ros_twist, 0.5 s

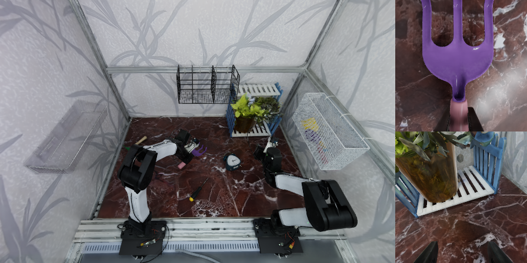R 374 -312 129, 92 -17 -34, -23 -96 -15, 57. L 362 108 36, 24 -27 -93, -70 -71 3, 18. Camera -140 54 874, 65 0 -76, -1 -100 -1

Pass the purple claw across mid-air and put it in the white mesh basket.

right_twist: {linear: {x: -0.062, y: 0.092, z: 0.088}, angular: {x: 0.62, y: -0.23, z: -0.11}}
right_gripper: {position: 0.057}
left_twist: {linear: {x: 0.007, y: -0.095, z: 0.107}, angular: {x: -0.42, y: 0.06, z: 0.56}}
left_gripper: {position: 0.000}
